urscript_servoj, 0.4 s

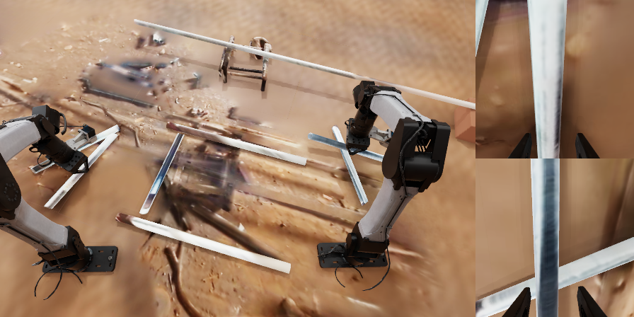R joints -6 113 84 -65 7 99, 348 -458 53, -7 -11 -99, -96 26 4, 46. L joints 14 98 60 -51 4 43, 287 459 33, 4 -5 -100, -50 -87 3, 41. Camera -125 -35 864, 47 -3 -88, -2 -100 2
servoj([-0.1122, 1.9661, 1.4723, -1.1312, 0.1202, 1.7217]) # right
rq_move(132) # right
servoj([0.2380, 1.7042, 1.0525, -0.8945, 0.0617, 0.7541]) # left
rq_move(143) # left

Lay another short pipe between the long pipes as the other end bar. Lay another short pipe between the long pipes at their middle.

servoj([-0.1140, 1.9832, 1.4358, -1.0604, 0.1211, 1.7240]) # right
servoj([0.2375, 1.7246, 1.0100, -0.8037, 0.0608, 0.7536]) # left
